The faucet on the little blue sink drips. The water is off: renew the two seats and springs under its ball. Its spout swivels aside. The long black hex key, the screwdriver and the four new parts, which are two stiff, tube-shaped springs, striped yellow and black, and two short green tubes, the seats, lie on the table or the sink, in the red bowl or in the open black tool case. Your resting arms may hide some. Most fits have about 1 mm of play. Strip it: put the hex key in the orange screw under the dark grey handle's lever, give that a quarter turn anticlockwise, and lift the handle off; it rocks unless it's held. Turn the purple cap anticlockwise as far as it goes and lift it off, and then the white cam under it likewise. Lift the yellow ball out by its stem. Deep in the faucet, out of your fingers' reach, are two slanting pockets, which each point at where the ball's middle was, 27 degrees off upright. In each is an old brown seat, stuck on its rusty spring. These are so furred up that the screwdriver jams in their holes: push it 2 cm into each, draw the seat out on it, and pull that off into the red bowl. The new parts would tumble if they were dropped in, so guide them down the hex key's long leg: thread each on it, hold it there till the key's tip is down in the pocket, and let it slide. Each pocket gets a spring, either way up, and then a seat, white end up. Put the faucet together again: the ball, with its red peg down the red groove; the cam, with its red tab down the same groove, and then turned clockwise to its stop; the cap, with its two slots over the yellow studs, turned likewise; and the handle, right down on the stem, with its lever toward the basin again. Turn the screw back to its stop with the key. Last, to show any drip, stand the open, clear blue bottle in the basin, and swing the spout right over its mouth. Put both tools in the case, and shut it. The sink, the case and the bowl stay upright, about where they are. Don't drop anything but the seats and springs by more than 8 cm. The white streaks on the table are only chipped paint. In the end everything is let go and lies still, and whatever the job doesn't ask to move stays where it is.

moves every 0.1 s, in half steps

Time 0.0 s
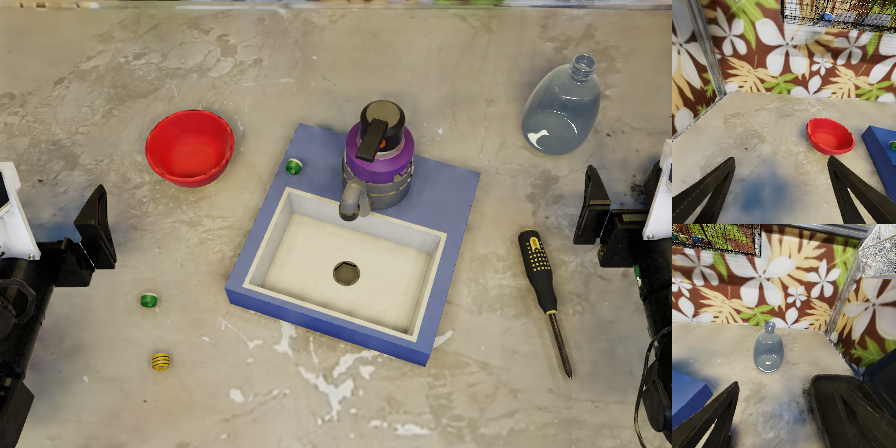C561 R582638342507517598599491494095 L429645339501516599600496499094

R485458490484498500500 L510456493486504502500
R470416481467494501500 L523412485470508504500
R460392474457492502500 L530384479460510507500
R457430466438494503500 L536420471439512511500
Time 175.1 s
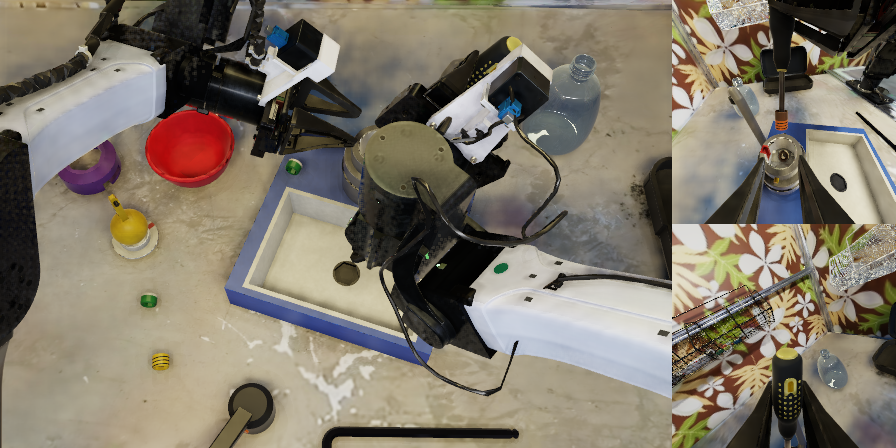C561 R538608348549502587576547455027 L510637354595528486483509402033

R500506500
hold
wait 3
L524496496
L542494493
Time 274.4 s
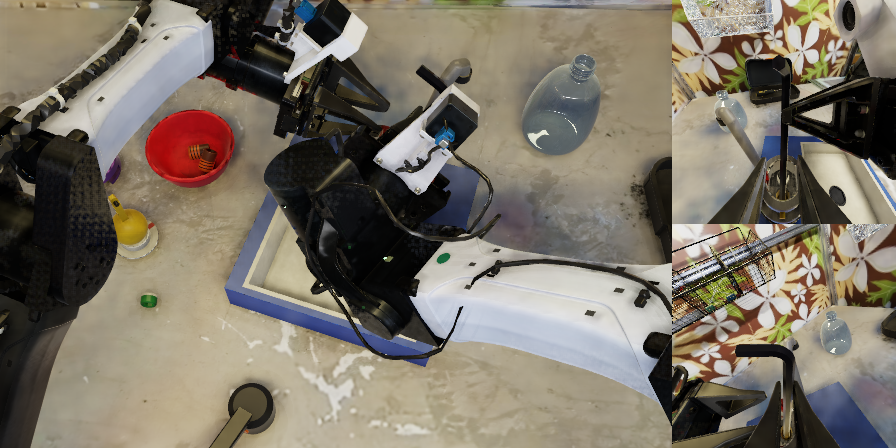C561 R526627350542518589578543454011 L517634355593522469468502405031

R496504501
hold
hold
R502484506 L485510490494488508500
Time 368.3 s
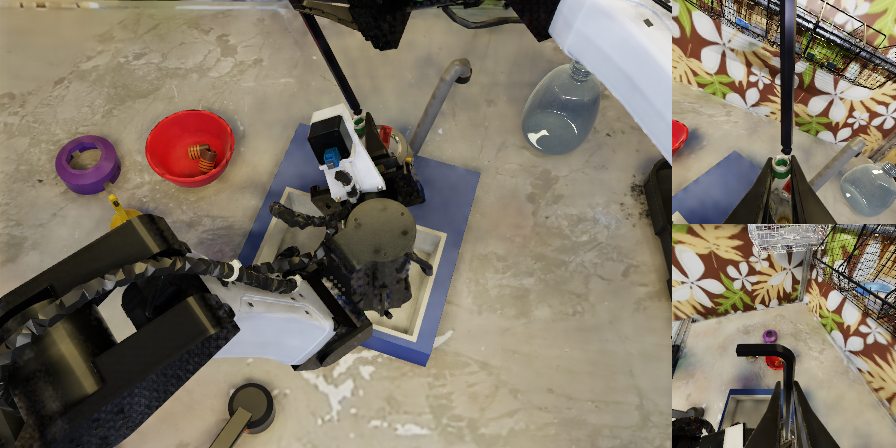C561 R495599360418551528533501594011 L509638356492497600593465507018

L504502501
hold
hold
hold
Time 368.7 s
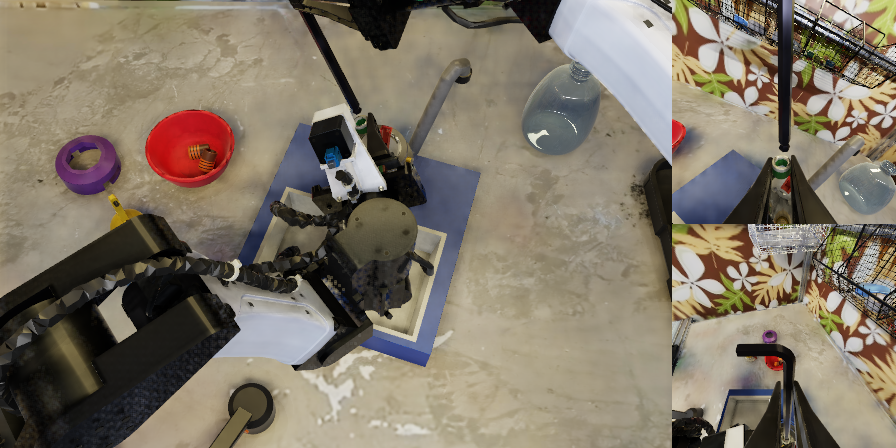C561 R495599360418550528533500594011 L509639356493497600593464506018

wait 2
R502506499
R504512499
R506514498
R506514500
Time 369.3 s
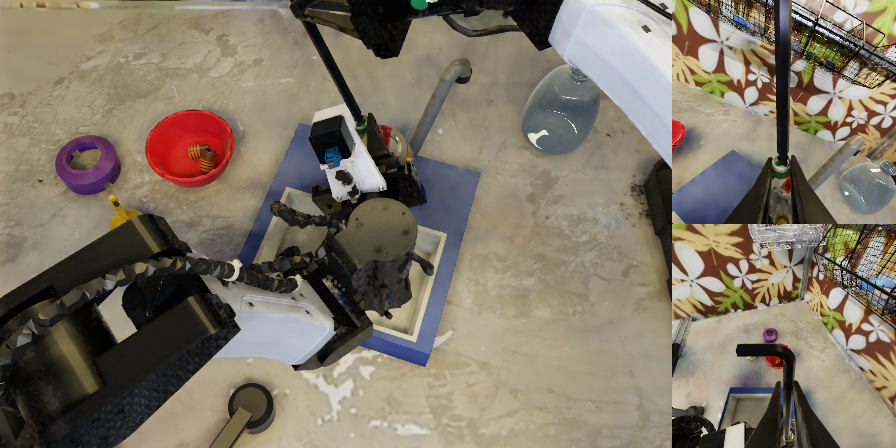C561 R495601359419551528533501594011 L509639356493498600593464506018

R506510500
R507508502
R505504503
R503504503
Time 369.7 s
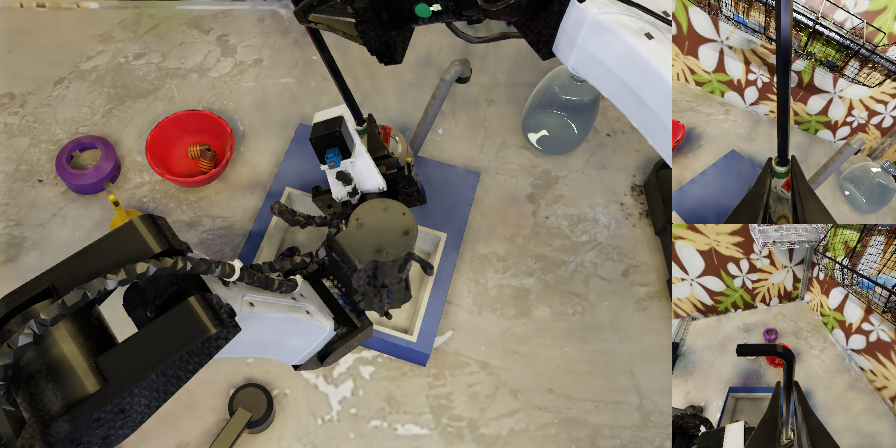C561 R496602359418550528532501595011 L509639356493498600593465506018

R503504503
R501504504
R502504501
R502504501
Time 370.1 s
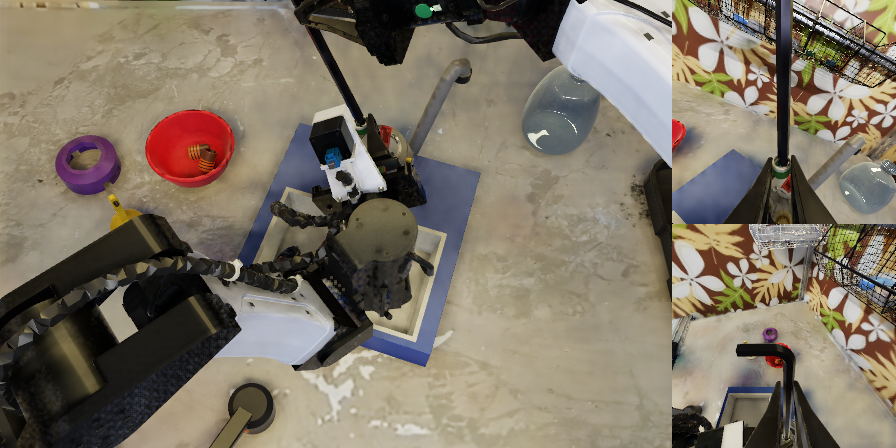C561 R496602359418550528533500595011 L509639356493498600593465506018

R502502501
R502502501
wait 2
R504508501
R506512500
R506516498
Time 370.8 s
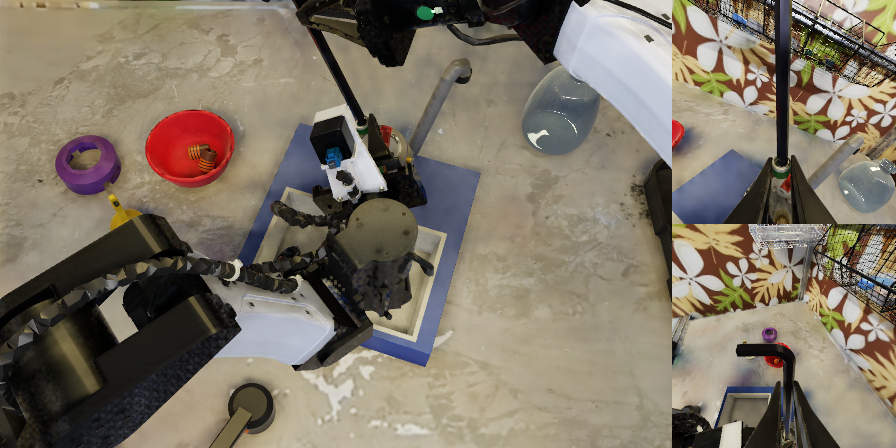C561 R496603359418550528533500595011 L510639357493498600593465505018

R506520498
R508518498
R506514498
R505510496
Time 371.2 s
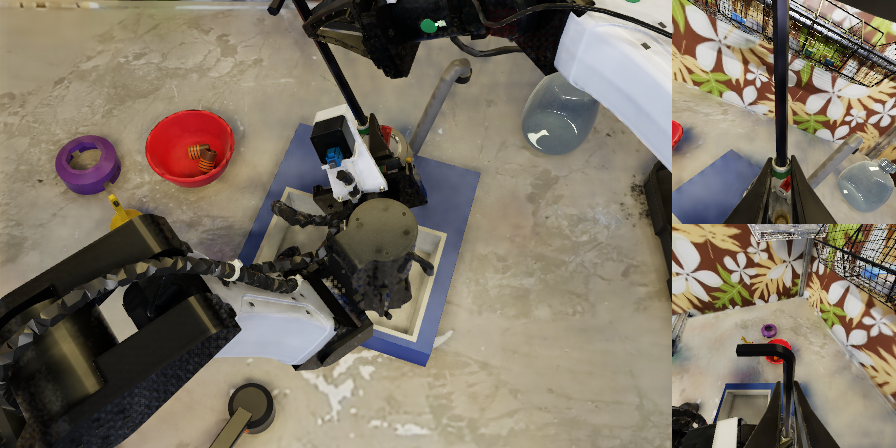C561 R498607359419551528533501594011 L510639357494498600593465505018

R505510495
R505508495
R505510496
R505512496
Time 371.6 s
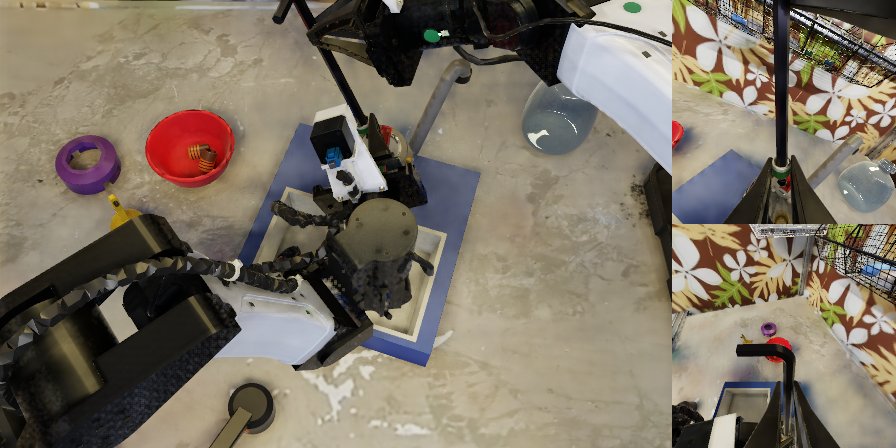C561 R499609359419551528533500594011 L510639357493498600593464505018

R505512496
R505514496
R505512496
R505510496
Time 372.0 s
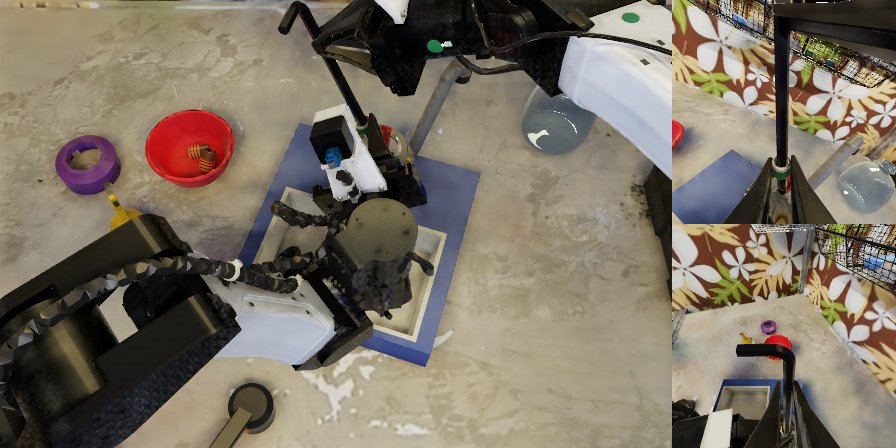C561 R500611359419551528533500594011 L510639357493497600593464506018

R505510496
R505512496
R505512496
R505512496
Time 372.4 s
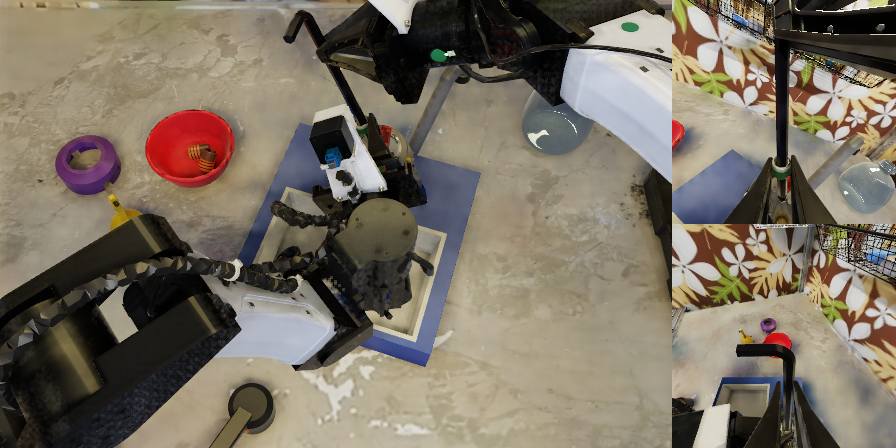C561 R501614358419551528533500594011 L509639357493497600593464506018

R505512496
R505510496
R505512496
R505512495
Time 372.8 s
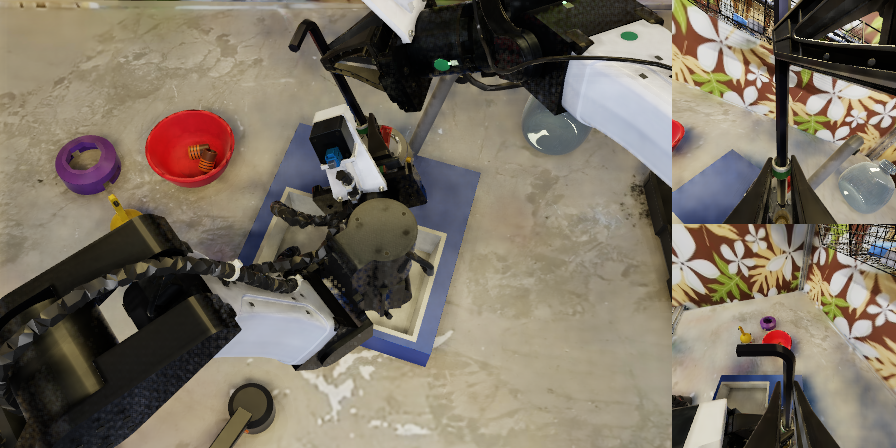C561 R502616358419551528533500594011 L510639357493497600593464506018

R505512496
R505512496
R505512496
R505510495
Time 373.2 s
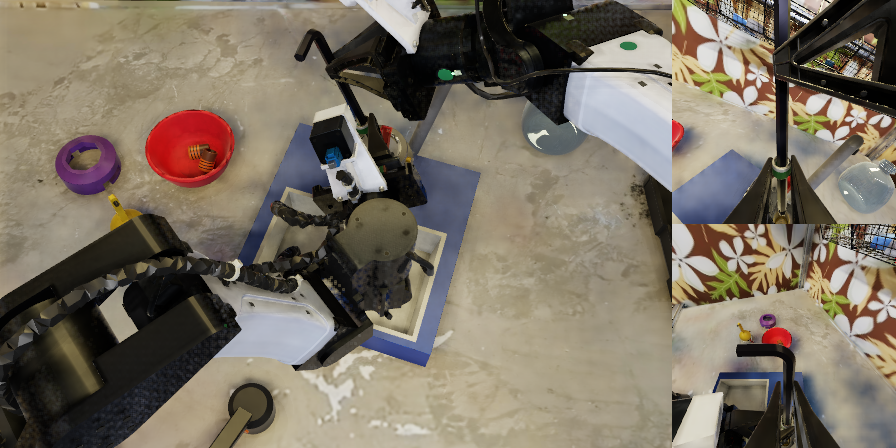C561 R503619358419551529533500594011 L510639357493497600593464505018

R505510495
R503510495
R503510495
R505514496
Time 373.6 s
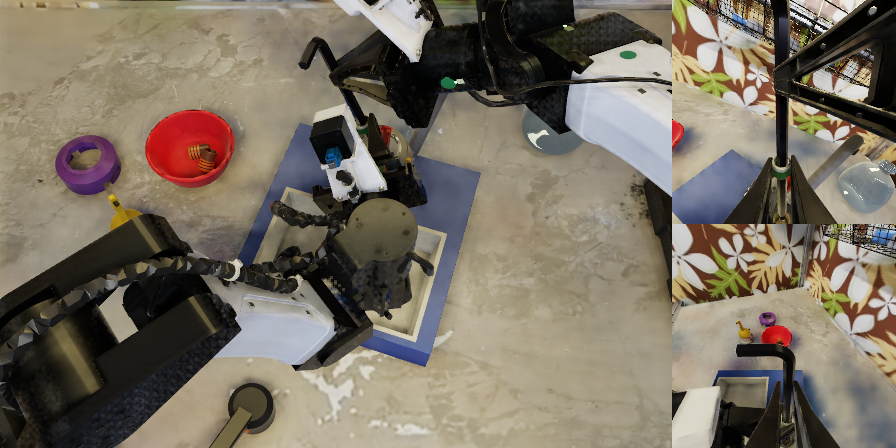C561 R504621357419551529533500594011 L510639357493497600593464505018

R505514496
R505512495
R501506496
R499500496
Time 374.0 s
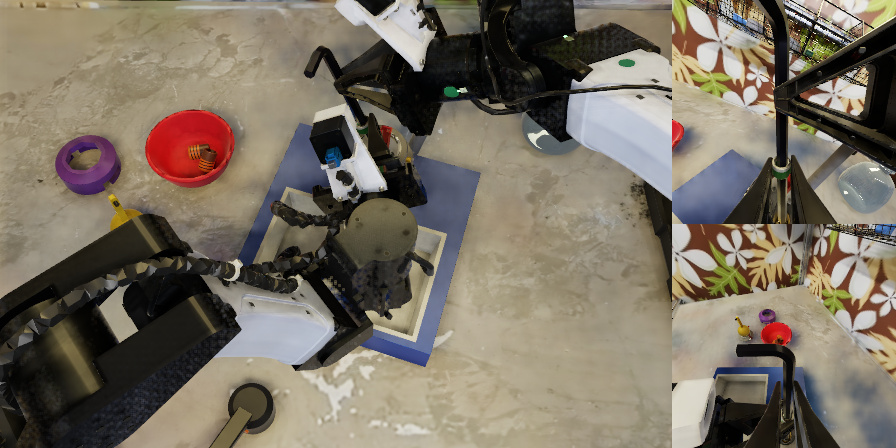C561 R505623357419551529534500594011 L510639357493497600593464505018

R499496496
R497496497
R497496497
R497496497
R497496497
R497496497
R499498496
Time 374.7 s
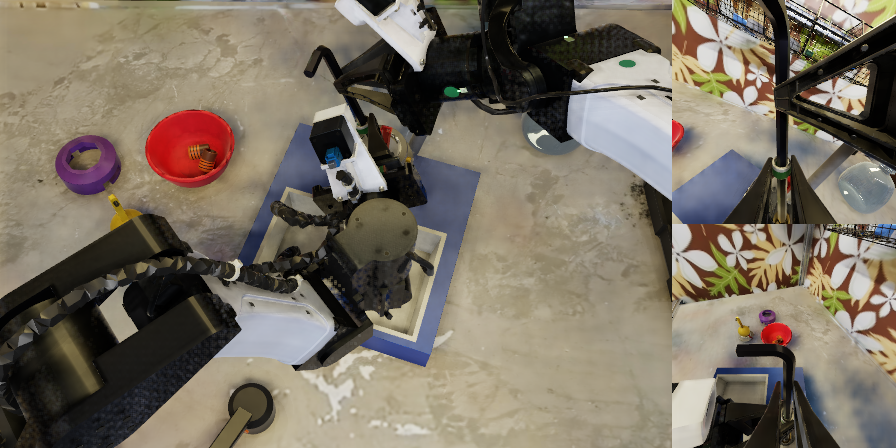C561 R505623357419551529533500594011 L510639357493497600593464505018

R499498498
hold
hold
L500500500500500500514
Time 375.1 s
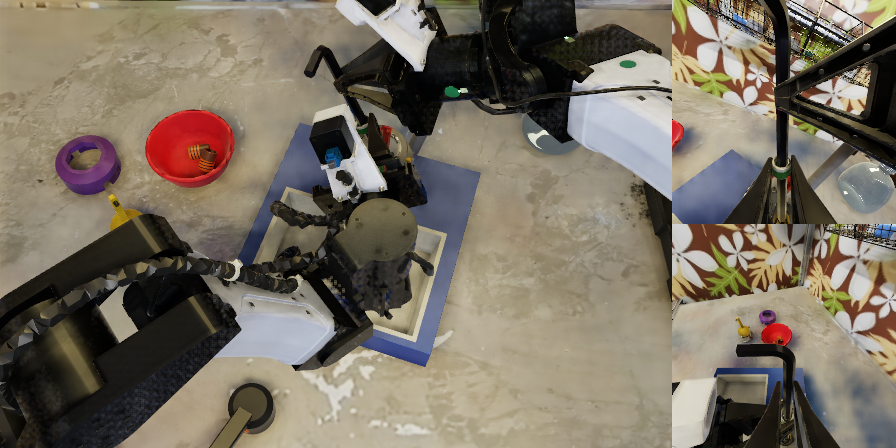C561 R504623357418550529533500594011 L510639357493497600593464505020

L500500500500500500514
L500500500500500500509
hold
hold
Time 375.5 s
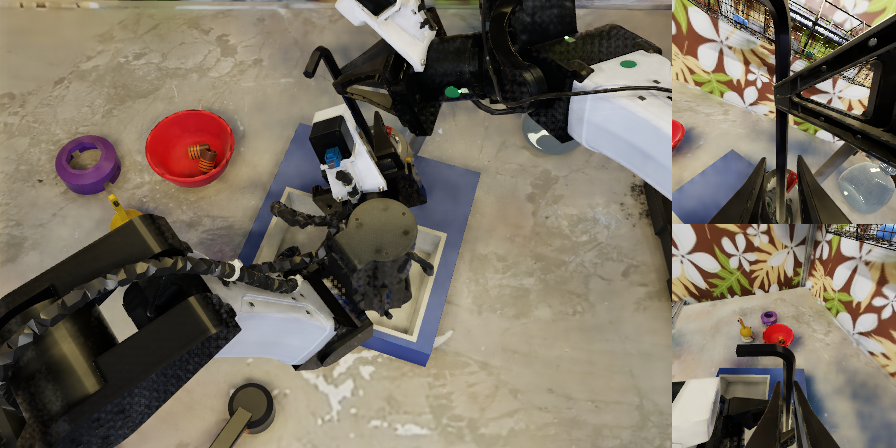C561 R504622357418550528532501595011 L509639357493497600593464506031

hold
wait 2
R502508501 L501492489489506499500
R506514500 L500484479479510500500
R506514500 L500482477479510500500
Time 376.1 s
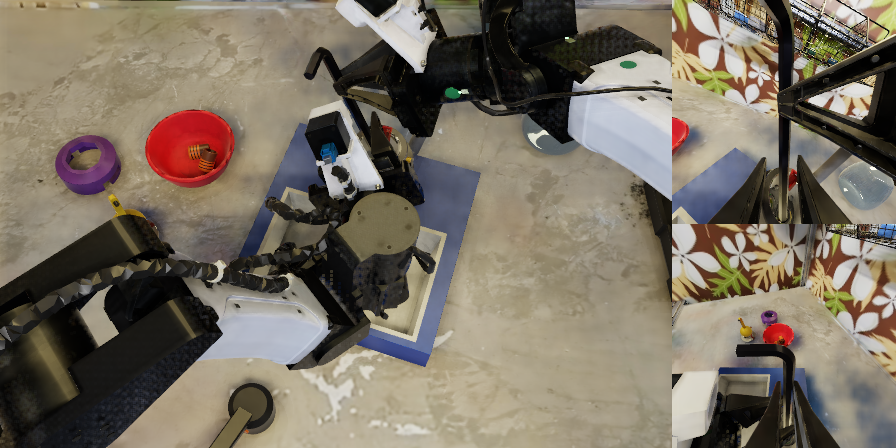C561 R505623356418550528532501595011 L508636356493501600593464507031

R506514500 L500482477477512498500
R506510500 L500502479474512503500
R506512498 L500516477471514506500
R504512499 L501516481477510506500
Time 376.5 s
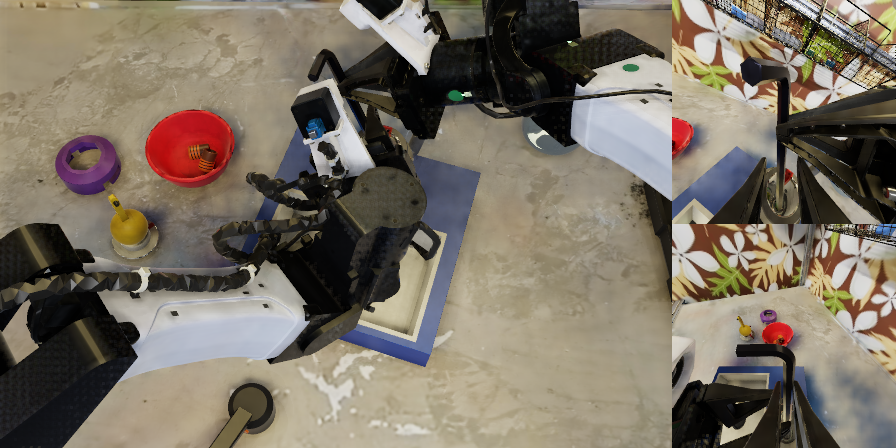C561 R505623356418550528533501594011 L508632354498511599593462506031

R504510499 L499514482478510504500
R502510499 L498512484480510503500
R502510499 L495506483480510501500
R502510499 L495500483480508501500
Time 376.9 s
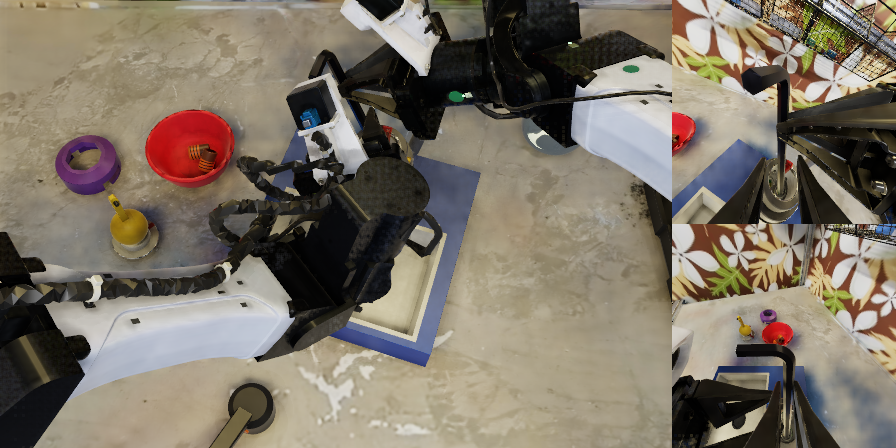C561 R505624356418550528533501594011 L508632352502519598593463505031

R502508499 L496502485482508503500
R502506499 L499506488487506504500
L500506494490504503500
L501504498494502502500
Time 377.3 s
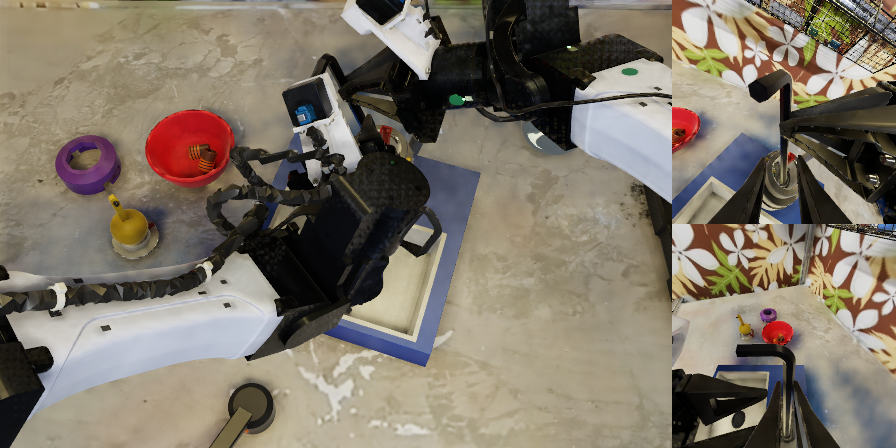C561 R506625356418550528533501594011 L507633350504525597593465505031

hold
L502494499
L502492499
L502490501
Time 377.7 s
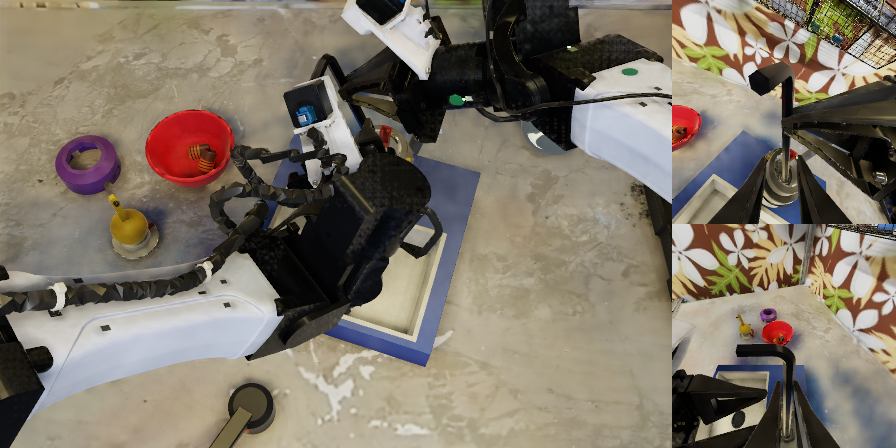C561 R506625356418550528533501594011 L507633350504526596594465505031

L502490501
L502490499
L500494500
hold
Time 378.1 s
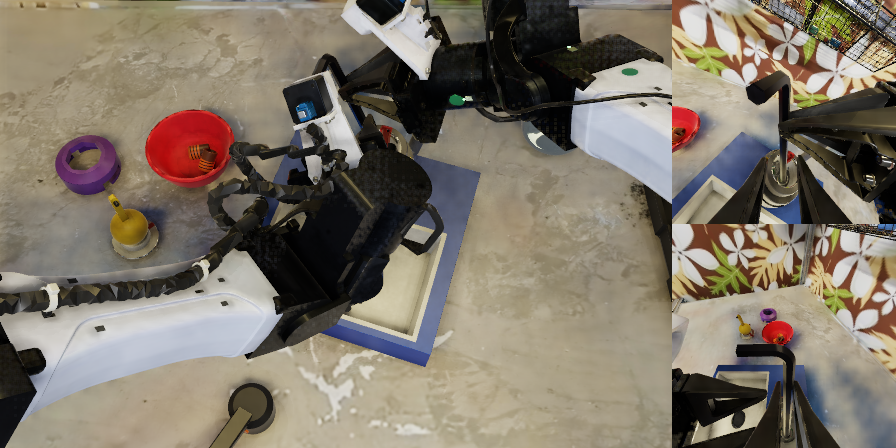C561 R506625356418550528533501594011 L507632350505526596593464505031

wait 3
R492492500
R484482500
R478468502
R475454507
R467434509
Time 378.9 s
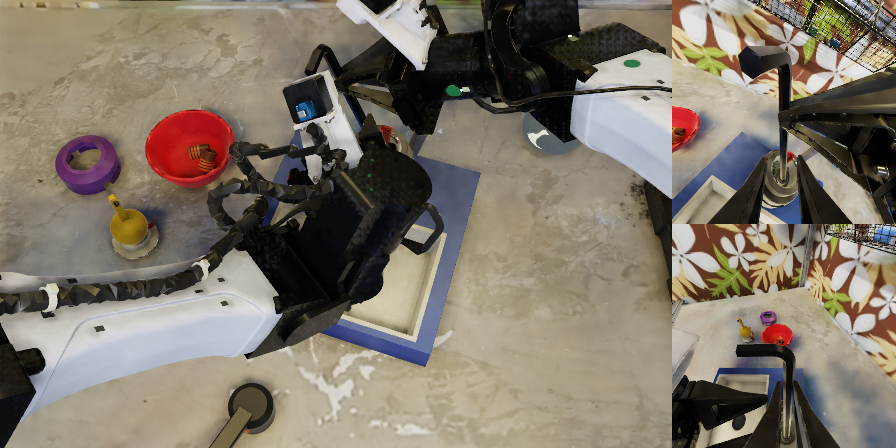C561 R504620357418550529533499595011 L507632350505526596593464505031

R463428510
R461426511
R457436508491500498490
R457450510486500495490
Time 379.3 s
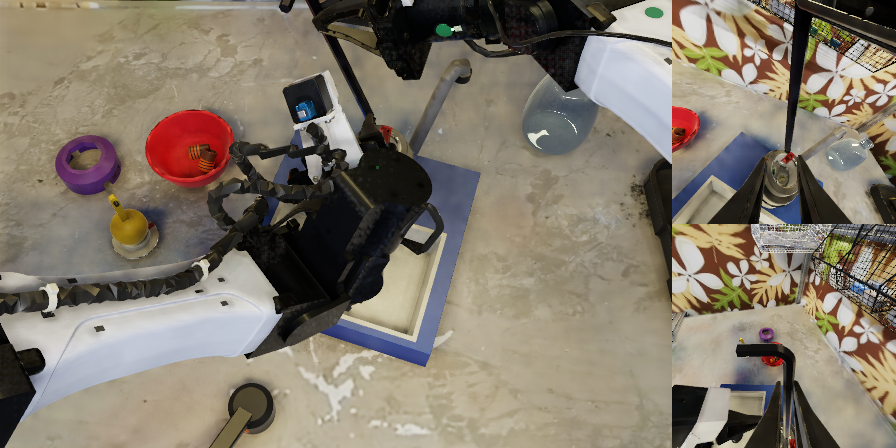C561 R499602359417546531532494594011 L507632350505526596593464505031

R458458507482502495490
R497474513479504491490
R534490518478508487490
R555504520477508486490
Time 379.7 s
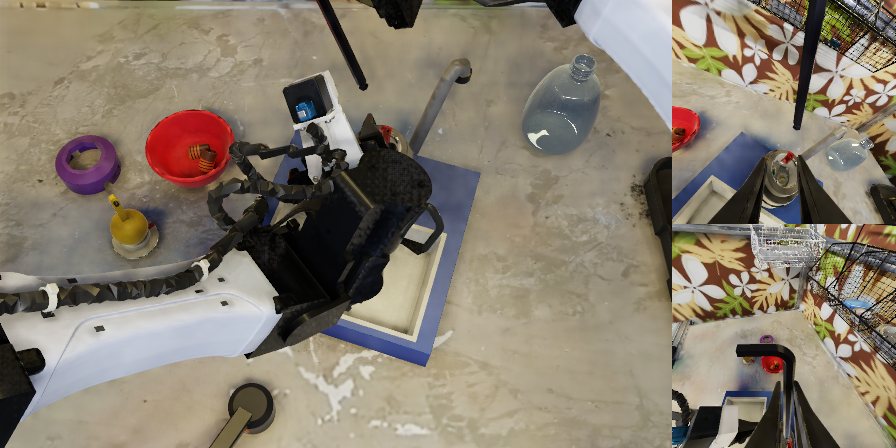C561 R499591361418547532534496594011 L507632350505526596593464505031

R574524521477510484490
R581538517476508482490
R583546508474506480490
R557542505479502485490
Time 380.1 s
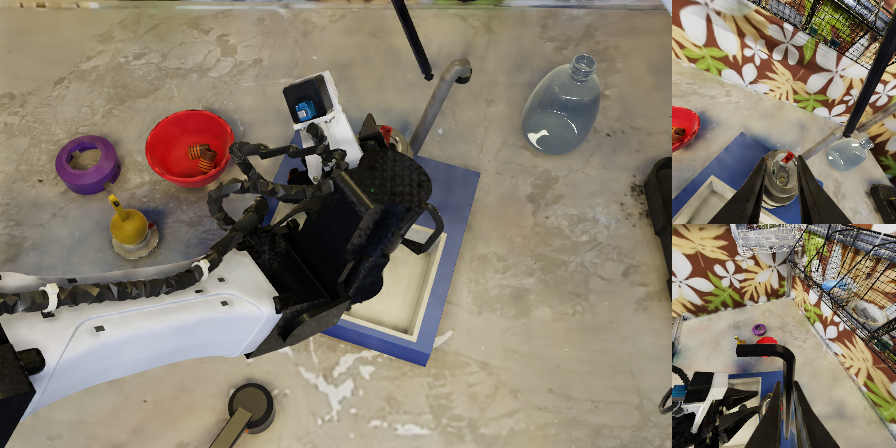C561 R513591365424555534541499591011 L507632350505526596593464505031

R554554493477504484490
R553568481474506480490
R563574479471510477490
R551556482478508481490
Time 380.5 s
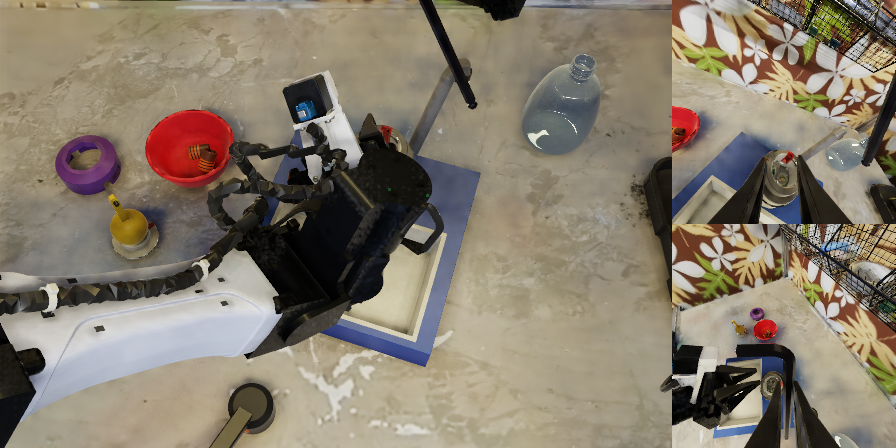C561 R522599364430565530544506589011 L507632350505526596593464505031

R556546476482512480490
R556546470483512478490
R561552464480514474490
R568556467480516474490
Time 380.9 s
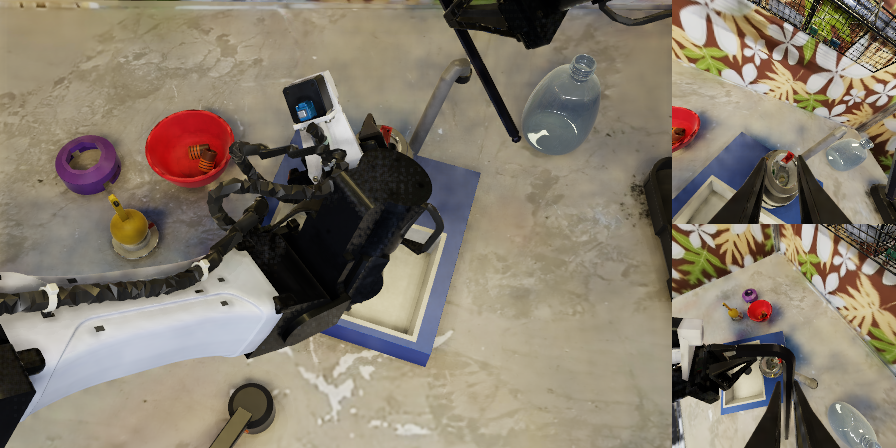C561 R531607361439574529551509585011 L507632350505526596593464505031

R571564470478516473490
R570566468478516473490
R570564468478516473490
R571564466477516471490
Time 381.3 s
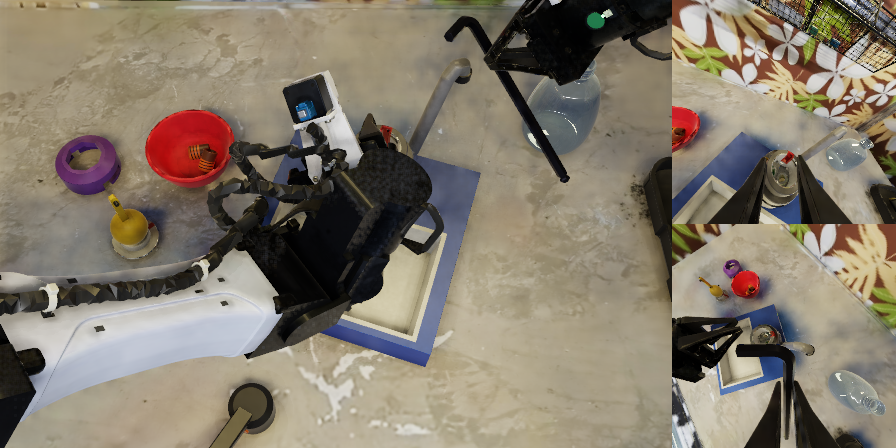C561 R542617357452584525560511579011 L507632350505526596593464505031

R571560466477516471490
R571560466477516471490
R571562464475516472490
R573562463475516472490
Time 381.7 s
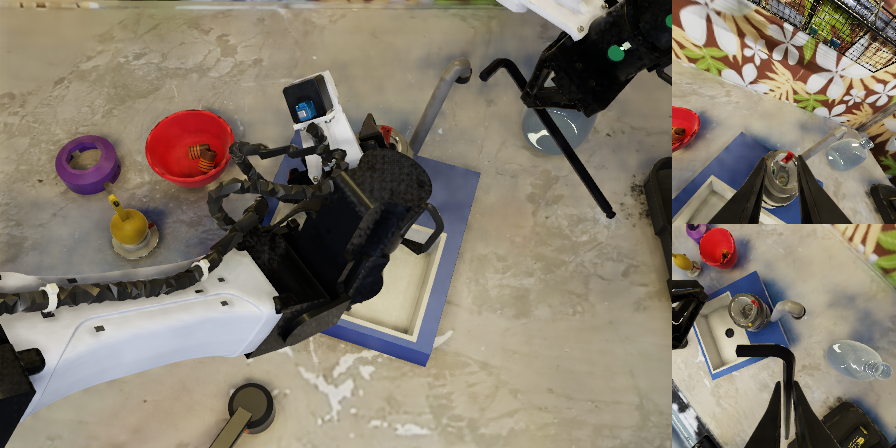C561 R553626353465592520568510572011 L507632350505526596593464505031

R573560463475518472490
R574560461475518472490
R572558461475518472490
R572558461475518472490
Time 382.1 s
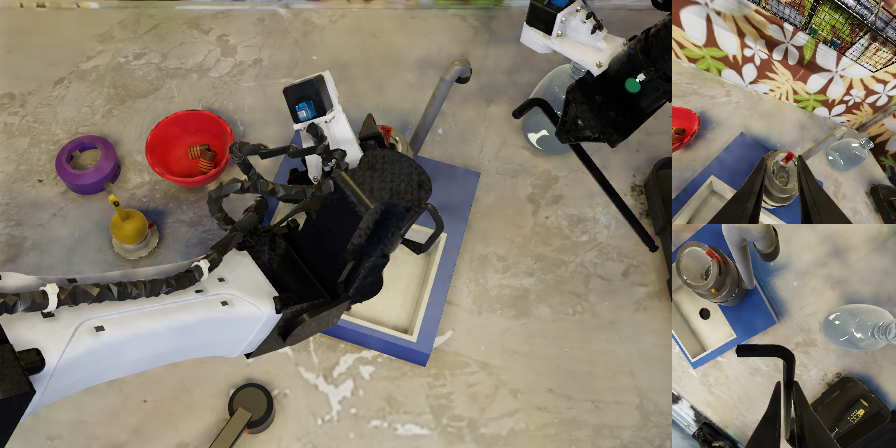C561 R564636349479597513575508566011 L507632350505526596593464505031

R572560461475520472490
R572560461475520472490
R554568456475518472490
R536572451476518473490
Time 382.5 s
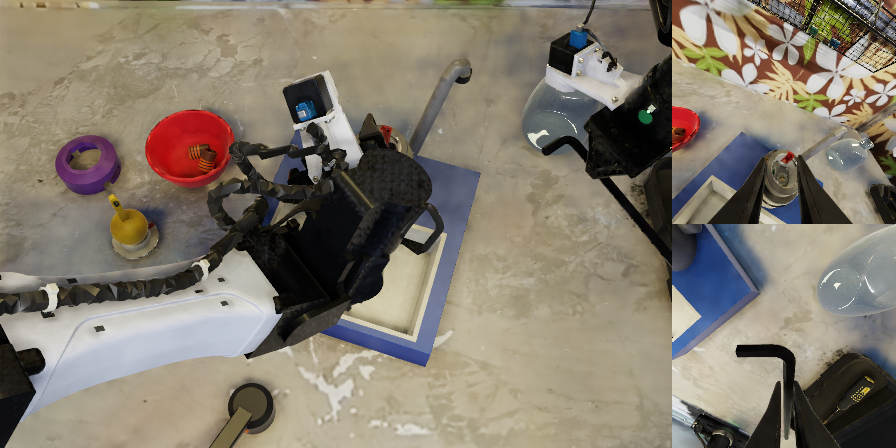C561 R573646344492600503581505558011 L507632350505526596593464505031

R522580446476518473490
R500574448481516476490
R478566452486512479490
R467556457491510484490
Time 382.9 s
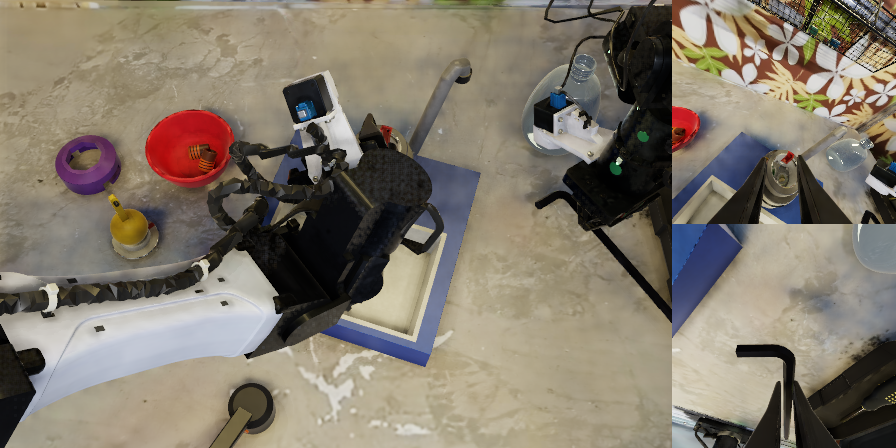C561 R573659335501600493585503553011 L507632350505526596593464505031

R471544464494510487490
R486538479495510491490
R495536489498508492490
R498534492496506493490
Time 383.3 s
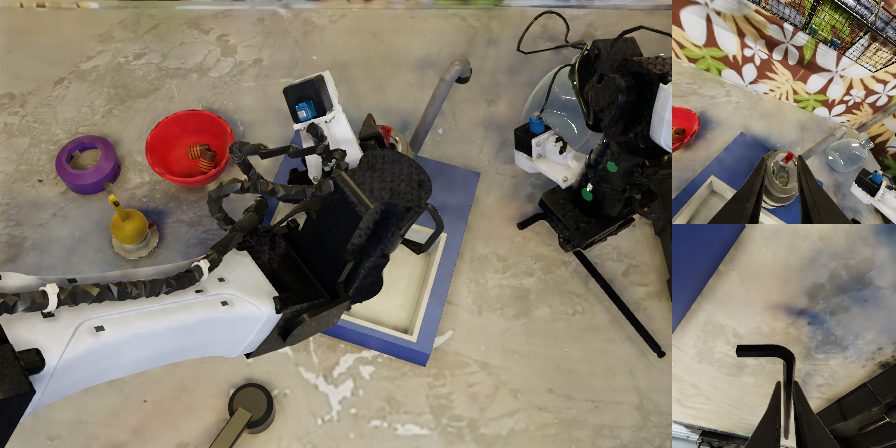C561 R570665333503600493587500550011 L507632350505526596593464505031

R499536488494504493490
R496532487492502494490
R498530484490500494490
R500530484490500494490
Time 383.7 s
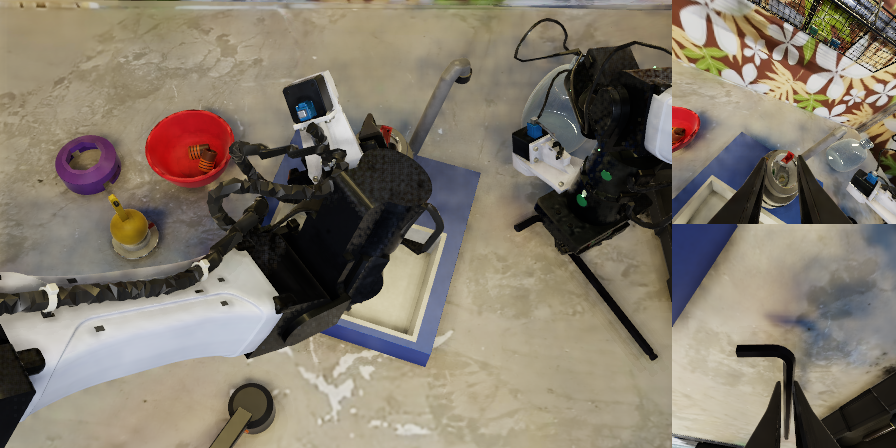C561 R570667334504600496587499549011 L507632350505526596593464505031

R499534482488500495490
R499538480488500495490
R499538482486500495490
R499534482486500495490
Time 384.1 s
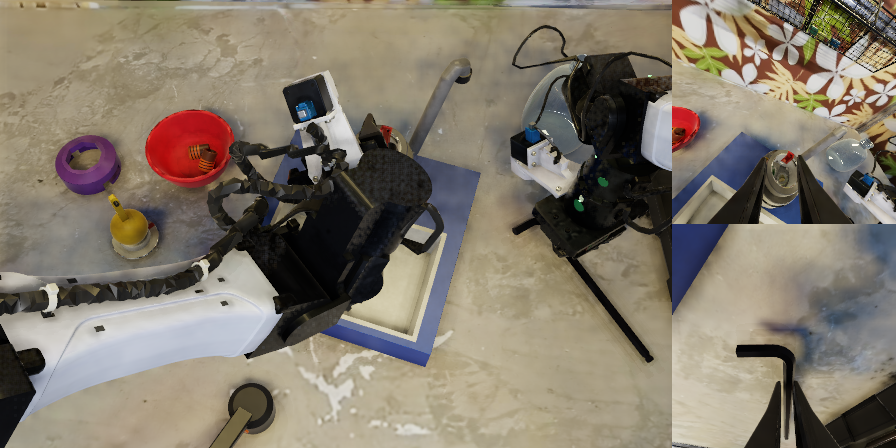C561 R570669334504600496587499549011 L507632350505526596593464505031

R499528482486500494490
R500522479488500493490
R500520477486500494490
R500520477486500495490
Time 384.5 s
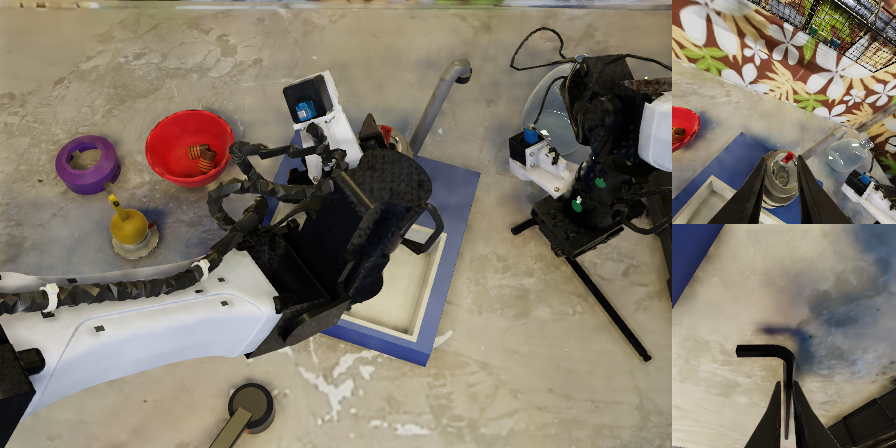C561 R570670334504600496587498549011 L507632350505526596593464505031

R500520477486500495490
R500516477488500495490
R501512481491500496490
R501506487493502498490
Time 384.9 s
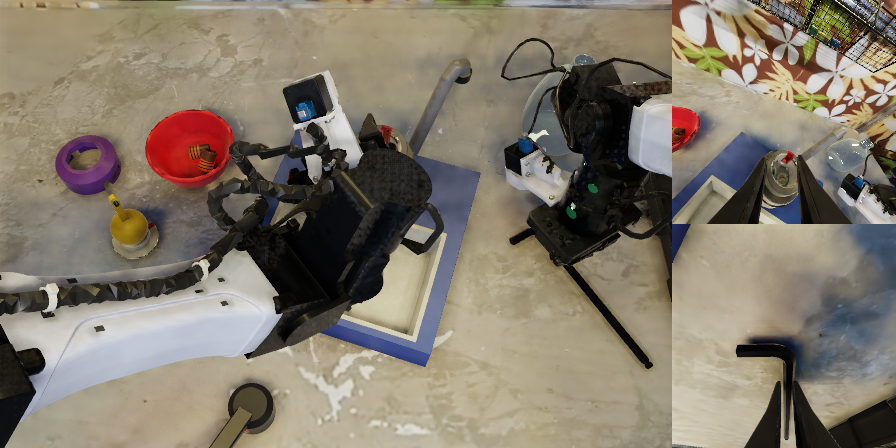C561 R570672332506599492587498550011 L507632350505526596593464505031

R502502493
hold
hold
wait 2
R500498500500500500521 L470508490492494502500
